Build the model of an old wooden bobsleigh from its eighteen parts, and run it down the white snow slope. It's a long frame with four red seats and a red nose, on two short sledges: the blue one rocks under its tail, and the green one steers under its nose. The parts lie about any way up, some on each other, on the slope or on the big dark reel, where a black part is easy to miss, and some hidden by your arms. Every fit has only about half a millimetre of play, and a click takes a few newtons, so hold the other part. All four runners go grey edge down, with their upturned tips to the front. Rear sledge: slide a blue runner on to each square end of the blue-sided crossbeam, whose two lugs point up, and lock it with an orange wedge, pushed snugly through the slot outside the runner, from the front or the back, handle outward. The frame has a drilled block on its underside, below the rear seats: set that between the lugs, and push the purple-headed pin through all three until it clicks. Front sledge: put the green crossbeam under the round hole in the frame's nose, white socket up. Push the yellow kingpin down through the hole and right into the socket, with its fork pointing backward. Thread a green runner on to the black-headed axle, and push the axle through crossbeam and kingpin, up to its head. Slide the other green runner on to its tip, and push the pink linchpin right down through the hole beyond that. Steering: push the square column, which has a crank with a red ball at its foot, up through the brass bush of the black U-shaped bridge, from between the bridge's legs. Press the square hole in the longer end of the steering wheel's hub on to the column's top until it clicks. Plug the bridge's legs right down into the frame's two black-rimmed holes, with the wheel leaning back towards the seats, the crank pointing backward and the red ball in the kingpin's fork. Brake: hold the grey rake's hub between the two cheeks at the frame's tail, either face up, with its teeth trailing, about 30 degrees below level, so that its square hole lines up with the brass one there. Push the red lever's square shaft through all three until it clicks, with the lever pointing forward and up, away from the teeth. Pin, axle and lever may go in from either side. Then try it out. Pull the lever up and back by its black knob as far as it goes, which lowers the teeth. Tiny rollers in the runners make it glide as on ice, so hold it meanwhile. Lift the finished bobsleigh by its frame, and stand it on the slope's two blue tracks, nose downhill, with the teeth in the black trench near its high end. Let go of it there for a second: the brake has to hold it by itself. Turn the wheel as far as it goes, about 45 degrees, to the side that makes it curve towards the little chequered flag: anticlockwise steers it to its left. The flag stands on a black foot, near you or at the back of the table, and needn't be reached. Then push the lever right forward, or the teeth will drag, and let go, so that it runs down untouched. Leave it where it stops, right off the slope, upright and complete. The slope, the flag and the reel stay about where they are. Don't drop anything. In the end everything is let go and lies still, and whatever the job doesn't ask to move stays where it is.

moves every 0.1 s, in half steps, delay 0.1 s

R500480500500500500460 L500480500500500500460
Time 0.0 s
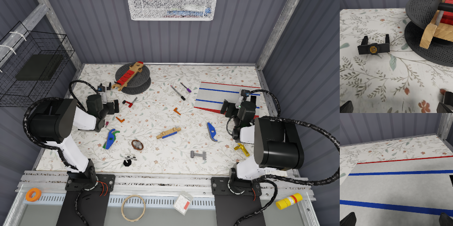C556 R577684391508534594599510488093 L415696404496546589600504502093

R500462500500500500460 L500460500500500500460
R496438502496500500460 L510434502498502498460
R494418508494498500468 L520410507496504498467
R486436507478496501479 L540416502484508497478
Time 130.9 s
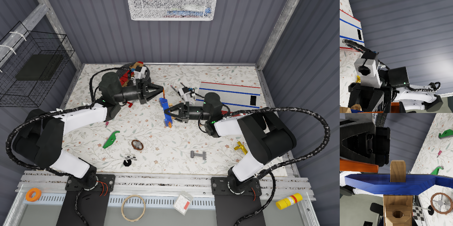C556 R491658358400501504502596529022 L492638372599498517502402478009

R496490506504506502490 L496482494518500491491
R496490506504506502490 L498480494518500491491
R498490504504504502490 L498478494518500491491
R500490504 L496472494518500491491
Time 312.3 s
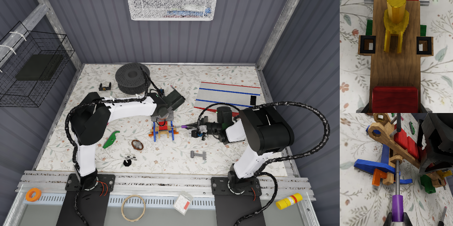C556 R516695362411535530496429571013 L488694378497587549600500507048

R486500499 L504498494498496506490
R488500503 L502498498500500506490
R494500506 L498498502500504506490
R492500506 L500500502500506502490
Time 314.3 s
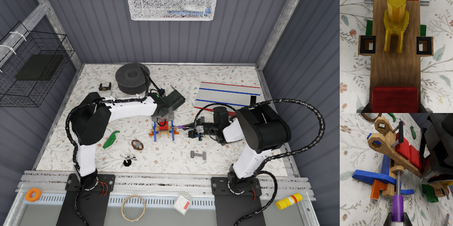C556 R512694362410535528494429571013 L489694378497587549600500506048

R504500506
R504500506
R504500506
R504500506
R504500506
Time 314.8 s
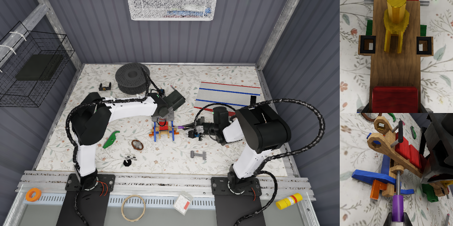C556 R512695362410535527494429571013 L489694378497587549600500507048

R504500506
R504500506
R504500506
R496498504 L500500500
R488498503 L496500498500498500490
R484498503 L496500498500498502490
R478498503 L496498498500498506490
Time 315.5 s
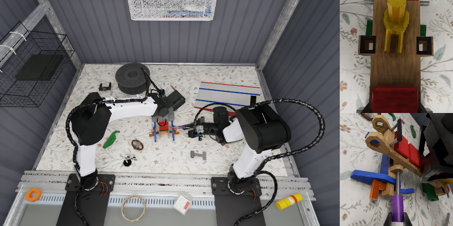C556 R512695362411535528495430571013 L489694378497587549600500508048

R476496499 L498498500500502506490
R476496499 L496498504498504506490
R478496499 L498500504500508502490
R480496499 L500500504500510500490
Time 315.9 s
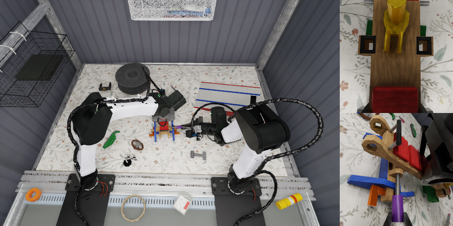C556 R510695362411536529495430572013 L489694378495587549600502508048

R478496497 L500502504500510496490
R478496497 L502502502500508490490
R478494495504494502500 L500504500499504488490
R480496491504494502500 L498504496499500488490
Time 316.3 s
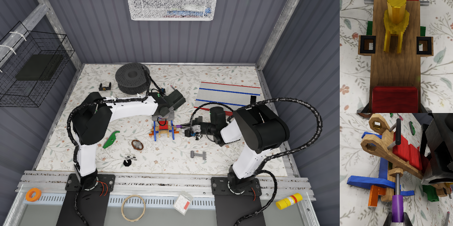C556 R510695363412536531496430571013 L488694379496586550600501506048

R480496491502492502500 L498504490498498490490
R479496489502492502500 L499504486496496492490
R481496489502492502500 L501504486496498496490
R481496489502492502500 L501504488496502500490
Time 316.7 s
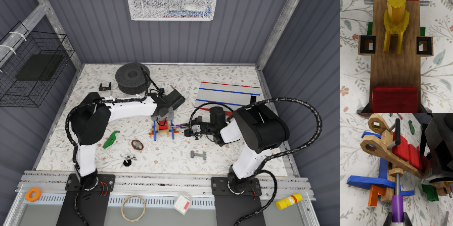C556 R510695363413537532497430571013 L488694380496586551600500507048

R481496489502492502500 L503502488
R481496489502492502500 L503504488494502498490
R481496489502492502500 L503504488494502498490
R481496489502492502500 L505504488
R481496489502492502500 L505504488494502498490
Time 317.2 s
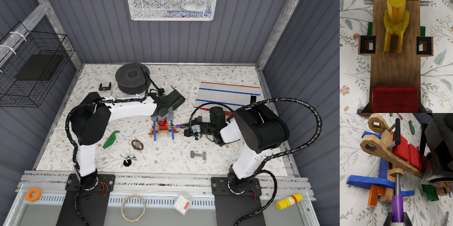C556 R510695363413537532496430571013 L488694379496586551600500507048

R481496489502492502500 L504502490
R483496489502492502500 L506502490
R484496491502492502500 L506502492
R484496491502492502500 L506502494
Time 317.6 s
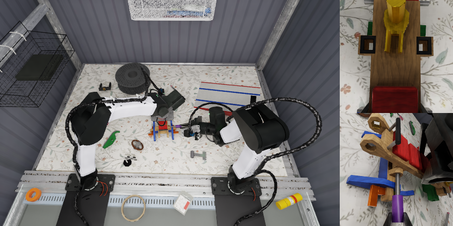C556 R509695363413537532496430571013 L488694379495586550600501508048

R484494491502492502500 L506502494
R484494491502492502500 L506502496
R484494491502492502500 L506502496
R484494491502492502500 L506502496
R484494491502492502500 L506502496
R484494491502492502500 L506502496
R484494491502492502500 L506502496
R484494493502492502500 L506502496
R484494491502492502500 L506502496
R484494491502492502500 L506502496
R484494491502492502500 L506502496
R482494491502492504500 L504502496
R478494491502490504500 L504502494498498496490
R476494491502490504500 L504500494498498500490
R474494491504488504500 L504500496498498502490
R472494491504488506500 L506500500498502504490
